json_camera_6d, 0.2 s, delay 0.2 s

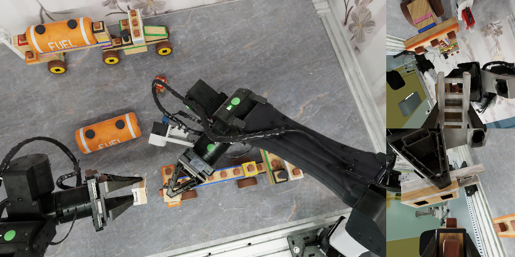R -37 120 546, -65 76 7, 7 -3 100, 31. L -111 119 541, 91 -16 39, -11 -98 -13, 31. Camera 759, 0 -27 -96
{"right": {"position": [-0.037, 0.120, 0.546], "rotation": [-0.759, -0.650, 0.031, 0.070, -0.034, 0.997], "gripper": 0.031}, "left": {"position": [-0.111, 0.119, 0.541], "rotation": [-0.406, -0.076, 0.911, -0.114, -0.985, -0.133], "gripper": 0.031}}

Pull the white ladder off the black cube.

{"right": {"position": [-0.035, 0.119, 0.543], "rotation": [-0.756, -0.654, 0.032, 0.077, -0.040, 0.996], "gripper": 0.000}, "left": {"position": [-0.114, 0.116, 0.542], "rotation": [-0.413, -0.070, 0.908, -0.126, -0.983, -0.133], "gripper": 0.000}}
